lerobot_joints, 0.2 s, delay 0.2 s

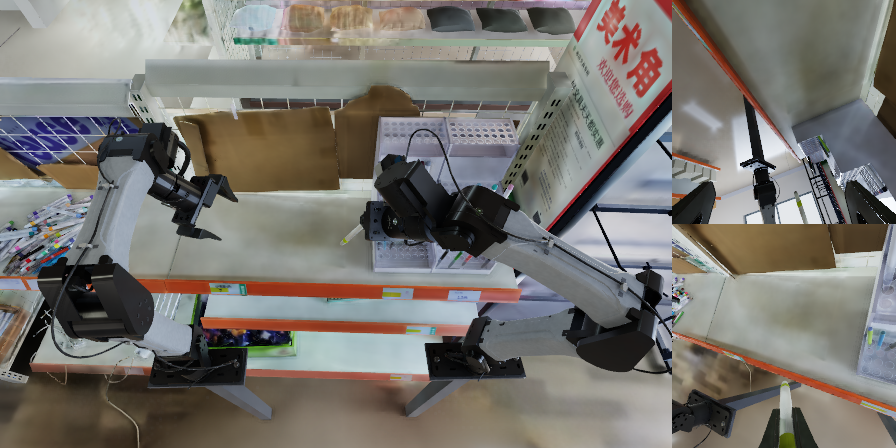R joints 57 67 77 -57 10 48, 196 -64 296, 52 47 -72, 22 -88 -42, 9. L joints 1 84 84 -87 31 -66, 252 230 235, 7 -51 -86, 90 -33 27, 88. Camera -195 -2 888, 54 0 -84, -2 -100 -1
{"right_j1.pos": 57.2, "right_j2.pos": 66.9, "right_j3.pos": 76.7, "right_j4.pos": -56.5, "right_j5.pos": 10.4, "right_j6.pos": 47.7, "right_grip.pos": 10, "left_j1.pos": 1.4, "left_j2.pos": 83.8, "left_j3.pos": 84.3, "left_j4.pos": -86.7, "left_j5.pos": 30.9, "left_j6.pos": -65.9, "left_grip.pos": 95}

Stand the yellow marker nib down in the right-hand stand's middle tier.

{"right_j1.pos": 31.3, "right_j2.pos": 69.4, "right_j3.pos": 99.5, "right_j4.pos": -84.5, "right_j5.pos": 3.5, "right_j6.pos": 25.4, "right_grip.pos": 0, "left_j1.pos": 1.9, "left_j2.pos": 84.0, "left_j3.pos": 84.7, "left_j4.pos": -87.0, "left_j5.pos": 30.0, "left_j6.pos": -62.9, "left_grip.pos": 100}
